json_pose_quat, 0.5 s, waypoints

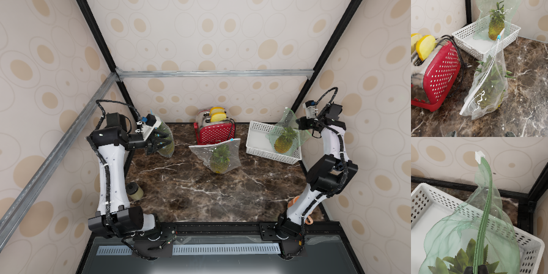R 504 -475 268, 78 14 -61, 17 -99 -1, 5. L 275 219 395, 40 -84 -38, -90 -43 0, 35. Camera -126 65 886, 64 -1 -77, -1 -100 0
{"right": {"position": [0.504, -0.475, 0.268], "rotation": [0.041, -0.893, -0.072, -0.442], "gripper": 0.005}, "left": {"position": [0.275, 0.219, 0.395], "rotation": [0.298, 0.702, -0.443, 0.471], "gripper": 0.035}}

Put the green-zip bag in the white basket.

{"right": {"position": [0.496, -0.477, 0.271], "rotation": [0.038, -0.892, -0.077, -0.444], "gripper": 0.000}, "left": {"rotation": [0.299, 0.701, -0.445, 0.470]}}
